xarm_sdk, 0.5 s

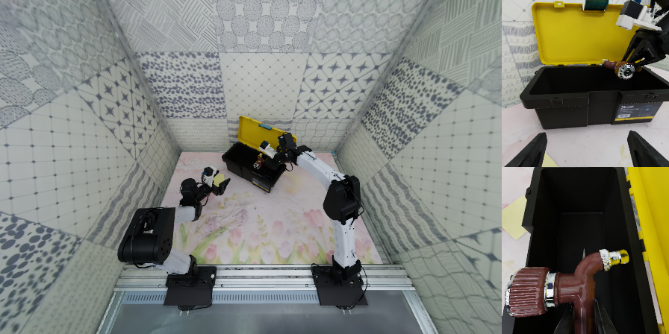R 508 -30 164, 39 56 -73, 83 -56 0, 19. L 405 202 173, 77 -63 -10, -63 -78 1, 79. Camera -44 61 802, 63 -1 -78, -1 -100 1
right.set_servo_cartesian([508.5, -29.5, 163.7, 179.8, -43.1, 55.9])
right.set_gripper_position(185)
left.set_servo_cartesian([405.3, 201.5, 173.3, 172.4, -84.3, -31.4])
left.set_gripper_position(768)

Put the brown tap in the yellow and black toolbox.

right.set_servo_cartesian([526.5, -10.5, 86.2, 180.4, -39.4, 55.3])
right.set_gripper_position(0)
left.set_servo_cartesian([405.3, 201.4, 173.4, 173.0, -84.4, -32.0])
left.set_gripper_position(778)
